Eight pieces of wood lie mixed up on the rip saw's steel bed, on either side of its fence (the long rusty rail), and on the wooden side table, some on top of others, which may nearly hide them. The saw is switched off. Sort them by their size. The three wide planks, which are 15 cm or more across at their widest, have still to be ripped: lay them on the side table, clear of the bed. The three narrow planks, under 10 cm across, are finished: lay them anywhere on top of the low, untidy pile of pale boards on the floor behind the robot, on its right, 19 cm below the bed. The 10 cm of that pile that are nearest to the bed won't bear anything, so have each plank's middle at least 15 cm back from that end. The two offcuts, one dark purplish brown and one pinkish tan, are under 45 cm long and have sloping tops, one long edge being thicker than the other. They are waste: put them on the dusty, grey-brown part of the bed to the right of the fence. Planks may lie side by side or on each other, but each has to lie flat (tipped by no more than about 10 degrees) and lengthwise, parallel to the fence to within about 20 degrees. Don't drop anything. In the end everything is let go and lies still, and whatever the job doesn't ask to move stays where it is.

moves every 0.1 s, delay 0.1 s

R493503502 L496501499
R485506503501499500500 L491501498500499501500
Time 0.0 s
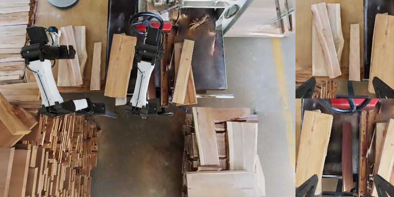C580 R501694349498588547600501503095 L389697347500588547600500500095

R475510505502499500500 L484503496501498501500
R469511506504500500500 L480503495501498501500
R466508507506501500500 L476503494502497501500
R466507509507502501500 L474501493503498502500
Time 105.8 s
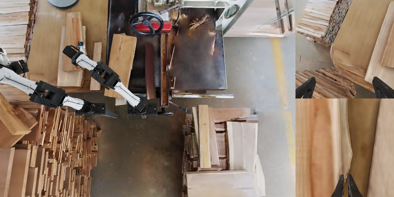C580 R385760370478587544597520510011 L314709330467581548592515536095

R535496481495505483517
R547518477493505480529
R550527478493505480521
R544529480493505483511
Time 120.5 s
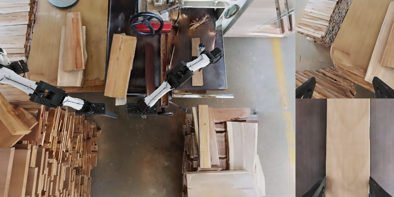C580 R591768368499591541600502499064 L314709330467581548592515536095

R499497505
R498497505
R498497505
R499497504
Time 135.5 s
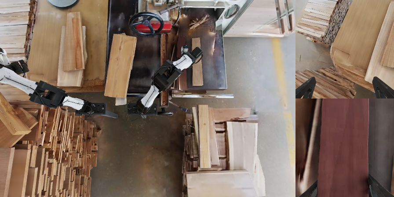C580 R562767365499592538600502498069 L314709330467581548592515536095

R509498509505498499490
R508498507504498500490
R507500505503498500490
R506501504503498500490
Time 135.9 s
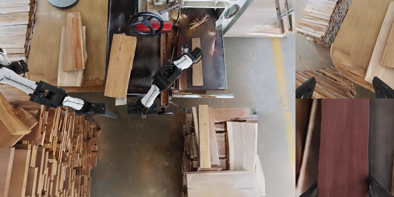C580 R563768366499591541600501498069 L314709330467581548592515536095

R505500503502498500490
R504499501
R504498501
R504498501
R504498501
R504498501
R504498501
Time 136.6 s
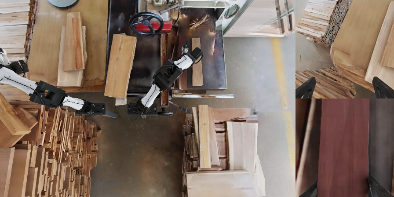C580 R564769367500591541600501499069 L314709330467581548592515536095

R502498501
R501498501
R499498501
R499498501
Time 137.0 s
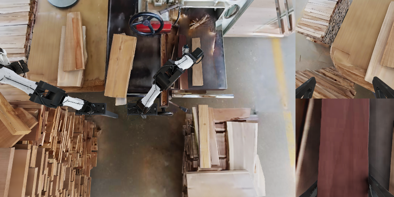C580 R564769367499591541600501500069 L314709330467581548592515536095

R499498502
R499498502501500501527
R499498502501500501526
R499498502501500500524
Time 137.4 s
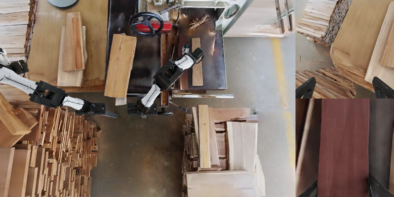C580 R564769367499591542600501500081 L314709330467581548592515536095

hold
R499501498
R499501498
R499501498
R499502498
R500502498
R500502497
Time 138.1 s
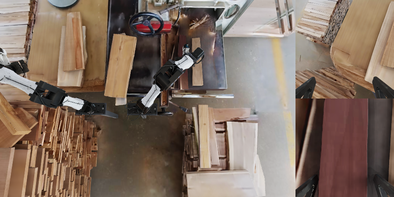C580 R565768368498590543600502500094 L314709330467581548592515536095

R500501497
R500501498
hold
hold
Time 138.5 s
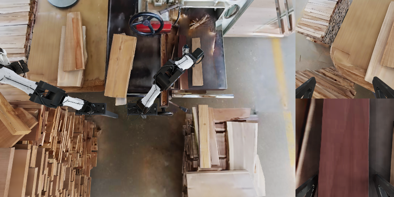C580 R564769367499591542600501500094 L314709330467581548592515536095

hold
hold
R500490499
R499482498
R499469497
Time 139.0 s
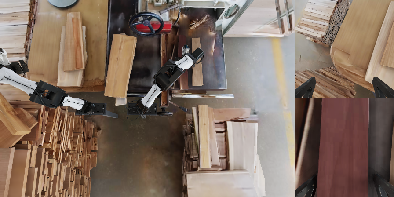C580 R564769367499591542600501500094 L314709330467581548592515536095

R500456497
R500447498
R500443498
R492451493500501502500
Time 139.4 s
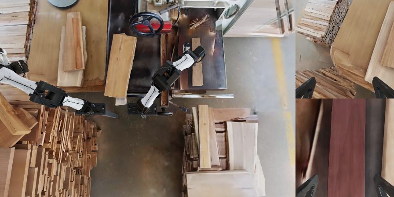C580 R564760366499591542600501500094 L314709330467581548592515536095

R485459490498502505500
R473471485496504509500
R465478484495506511500
R458483482495508513500
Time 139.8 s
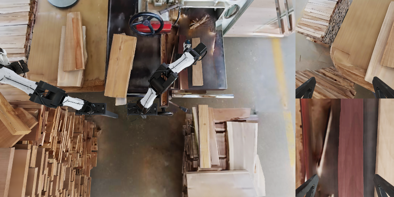C580 R560749363497592540600504497094 L314709330467581548592515536095

R452488482494508515500
R449492482494508517500
R449493483495509518500
R448494483496509519494
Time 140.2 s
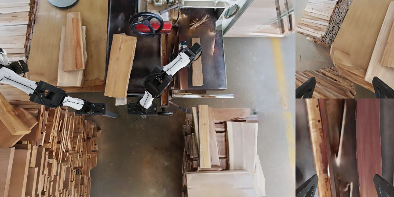C580 R549746358490593535598515489094 L314709330467581548592515536095

R448493483496509520494
R448494485497510521487
R448495485497510522490
R447496485498510522485
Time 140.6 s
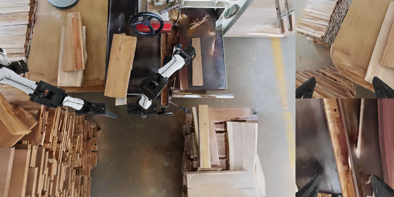C580 R533747352476592532592531479079 L314709330467581548592515536095

R447496486498510523490
R447495488500509523486
R448495490501509522491
R448496494505507520489
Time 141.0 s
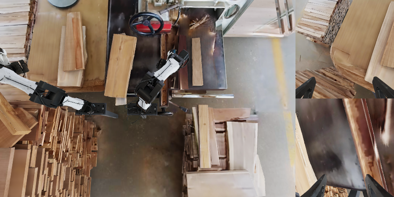C580 R521748347464587533584546471064 L314709330467581548592515536095

R450497499508505518493
R451498506513502515493
R453499512516501513500
R454500516519499511495
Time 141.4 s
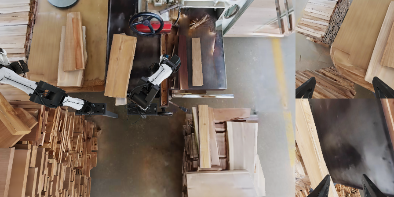C580 R503751344452578539574560471052 L314709330467581548592515536095

R456499519520499510500
R459499520520499511495
R460499521519498513500
R465499521516498516500
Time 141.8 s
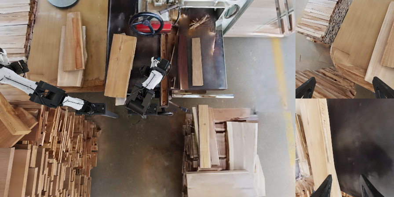C580 R490755345445570546570568480047 L314709330467581548592515536095

R469498520514497517500
R477496517511498515500
R480498514507497515500
R483498511505496515500
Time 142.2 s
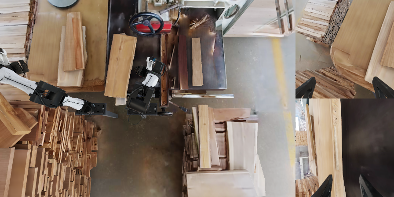C580 R482758348437558551561578487047 L314709330467581548592515536095

R484499509504496515500
R484499506503496514500
R486497504504496511500
R488496504504496510500
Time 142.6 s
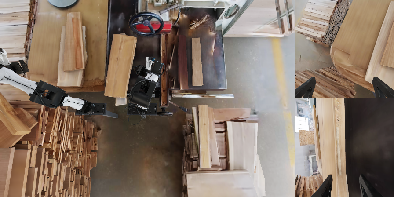C580 R478760350430550551552584489047 L314709330467581548592515536095

R488497503503496510500
R487499502502496510500
R486500501502496511500
R489498501502496509500
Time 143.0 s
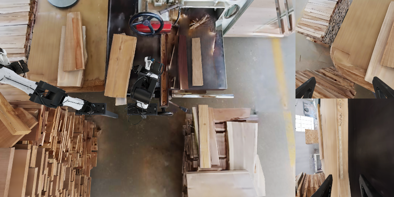C580 R476761351426545551547588491047 L314709330467581548592515536095

R492496501502497507500
R494494502502497505500
R495494501502497504500
R495495501502497504500
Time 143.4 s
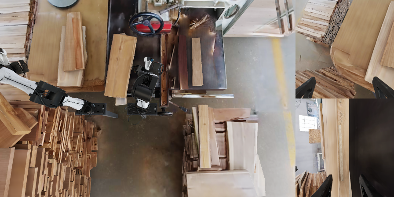C580 R475761351424542550544589492047 L314709330467581548592515536095

R495495501502498503500
R496496501501498503500
R498497501
hold
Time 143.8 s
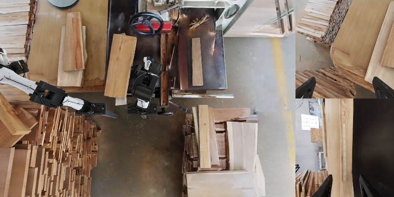C580 R473760351422539549542591493047 L314709330467581548592515536095

hold
R501499502
R501500502
hold
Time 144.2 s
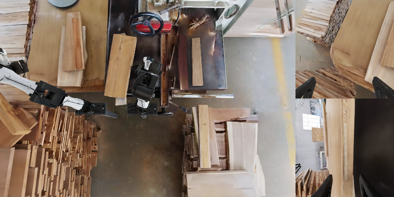C580 R473760351422538549541591494047 L314709330467581548592515536095

hold
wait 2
R498503500500500501500
R496506499501500502500
R494508498501500504500
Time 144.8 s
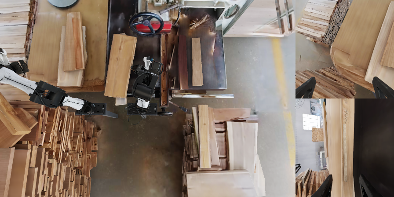C580 R473760352422538549541591494047 L314709330467581548592515536095

R492508496501500505500
R488506496501501506500
R485502498502500506500
R483499500502500506500
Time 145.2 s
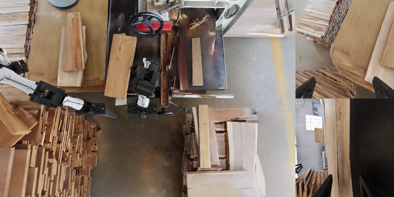C580 R471764351420535549536593493047 L314709330467581548592515536095

R484497503503501506500
R484496503503501506500
R484496503503502506500
R485495504503502506500
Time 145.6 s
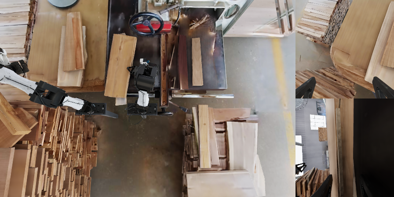C580 R465765351418530548531595493047 L314709330467581548592515536095

R485494505504502506500
R492494506504503503500
R497495504503503501500
R502492503503504500500
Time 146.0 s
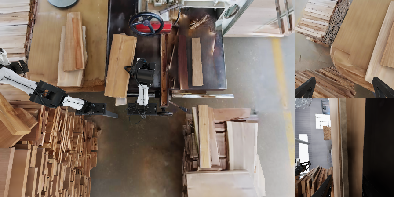C580 R460764352415524547524597495046 L314709330467581548592515536095

R503489502502504501500
R503487500502504501493
R504485500502503502493
R505485501503503501477
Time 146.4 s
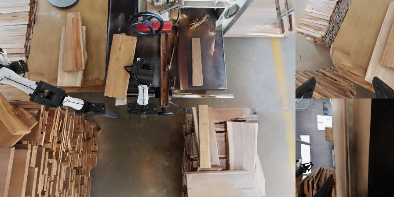C580 R460762352415523548523597494040 L314709330467581548592515536095

R504484500503502501480
R504482500504501500475
R505487500501502500482
R503483500500499501477
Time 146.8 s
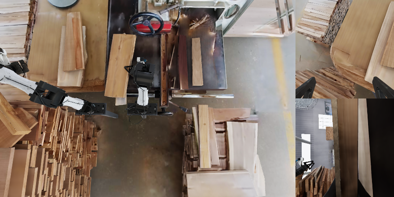C580 R460759352415521548523597497023 L314709330467581548592515536095

R500476500500497502477
R496468501499494503477
R492463501501491503490
R490460500502488504490
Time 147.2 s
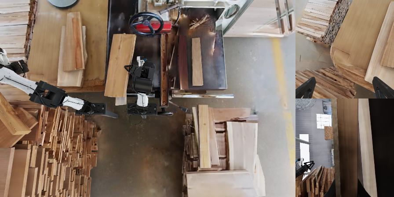C580 R460756352415524546524597494023 L314709330467581548592515536095

R488457499504487505490
R489463497504488506490
R490468494506489506490
R491472494507491507490
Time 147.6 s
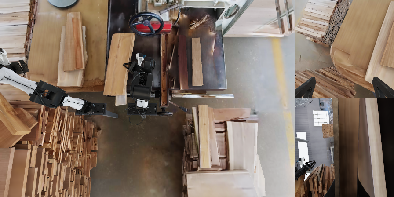C580 R459752354413527542526596492022 L314709330467581548592515536095

R492472495507491507490
R492471495507492508490
R493471496507492508490
R493472496507492508490
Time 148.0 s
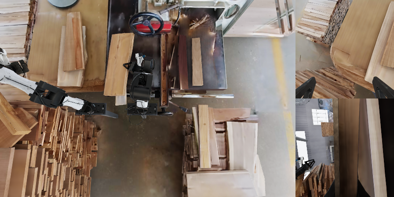C580 R459752353413528541527596491022 L314709330467581548592515536095

R494474497508492507490
R494476497509492507490
R494478498509493506490
R495480498510493505490
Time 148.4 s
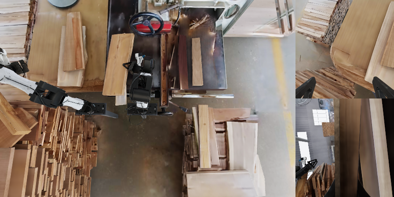C580 R458750353412527540524596489022 L314709330467581548592515536095

R495482498511493504490
R496484499510494504490
R497488500509495502490
R498492500506497501490
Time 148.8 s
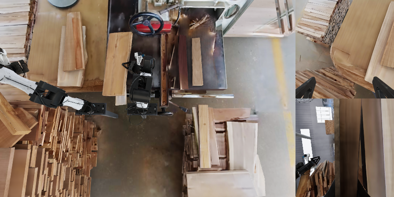C580 R457747352410522538521597494022 L314709330467581548592515536095

R499496499503498501490
R499499497
R499501497
R499502497
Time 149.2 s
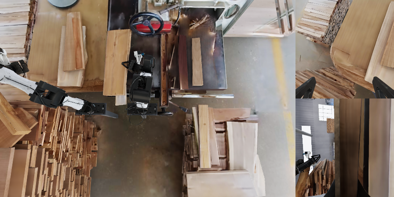C580 R457745353409520537521598500022 L314709330467581548592515536095

R499502497
R499502497
R493499500
R488497502498498501490
R479493505
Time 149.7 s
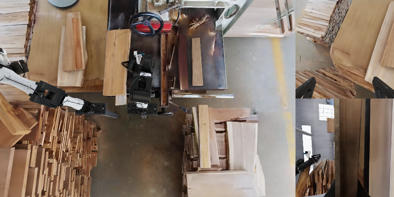C580 R455744353409519536521598501022 L314709330467581548592515536095

R475491510498499500490
R473489516
R474488523499503498490
R475488531500506497490
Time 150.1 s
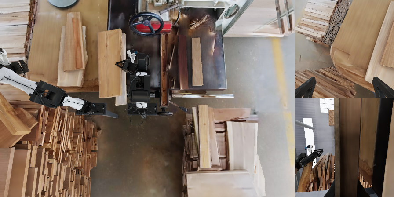C580 R445740351405517525517598501022 L314709330467581548592515536095

R475489536501508496490
R474492539500510496490
R472495541499512496490
R471496544499513497490
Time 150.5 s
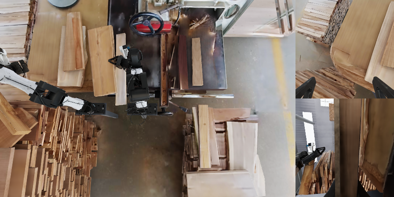C580 R434735355403517519517599501022 L314709330467581548592515536095

R470495548501514497490
R469492552503515498490
R469488554505516498490
R468484555506517499490
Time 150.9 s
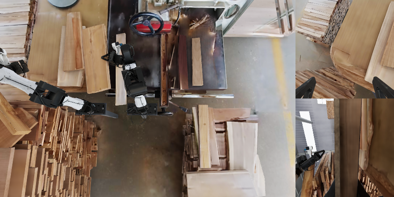C580 R424736360403519517518598497022 L314709330467581548592515536095

R468482555507517500490
R467481555507517500490
R467482555507517500490
R468482554506517500490
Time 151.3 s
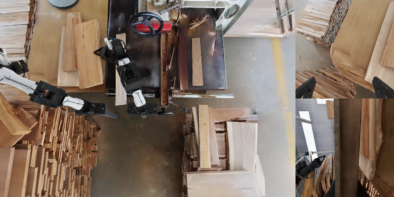C580 R412733367403519516518598497022 L314709330467581548592515536095

R468482553506517501490
R469482550506518501490
R468482548507518501490
R468481545507519501490
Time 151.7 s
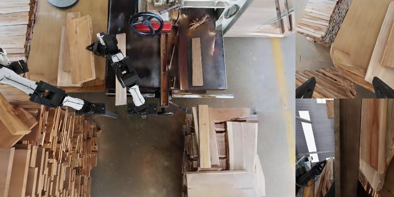C580 R400732374403519515519598496022 L314709330467581548592515536095

R468478544508519502490
R468476544508519502490
R471474544509519503490
R480473543510519503490
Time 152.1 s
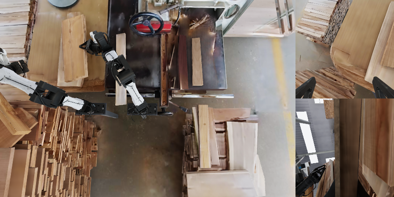C580 R389733377403521515520598493022 L314709330467581548592515536095

R484472542510519504490
R487472542510519504490
R486470542511519505490
R487470540512519505490
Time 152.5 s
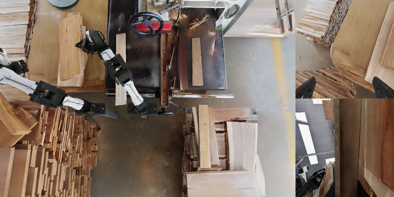C580 R383733379404523515522597492022 L314709330467581548592515536095

R490469538512519505490
R492467537512518505490
R492466538512518506490
R491465539513518506490
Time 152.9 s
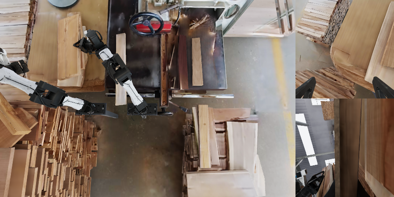C580 R380734380404524516523597491022 L314709330467581548592515536095

R491464539513518507490
R492464538513518507490
R494464536513518507490
R496464535513518506490
